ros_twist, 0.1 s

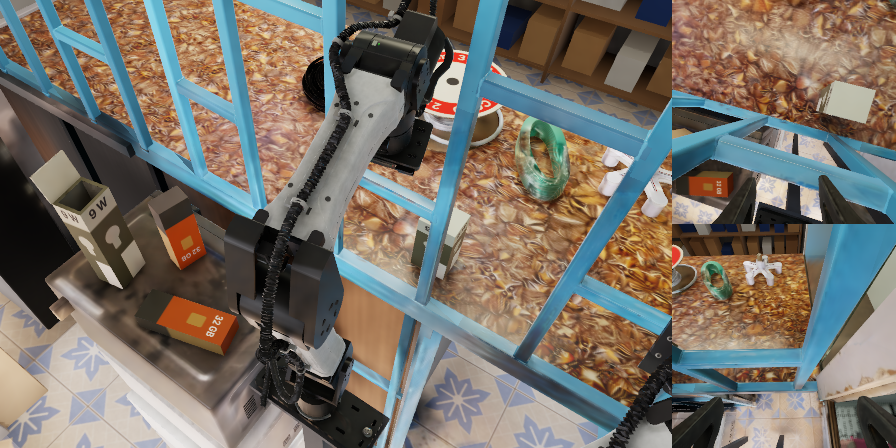R 188 -218 325, 83 -2 -55, -2 -100 0, 94. L 266 231 294, 37 19 -91, 26 -96 -9, 45. Camera -231 -22 828, 52 36 -78, 57 -82 0

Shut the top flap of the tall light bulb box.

right_twist: {linear: {x: 0.000, y: 0.000, z: 0.000}, angular: {x: 0.00, y: 0.00, z: 0.00}}
right_gripper: {position: 0.094}
left_twist: {linear: {x: -0.031, y: 0.001, z: 0.009}, angular: {x: 0.01, y: -0.02, z: 0.06}}
left_gripper: {position: 0.036}
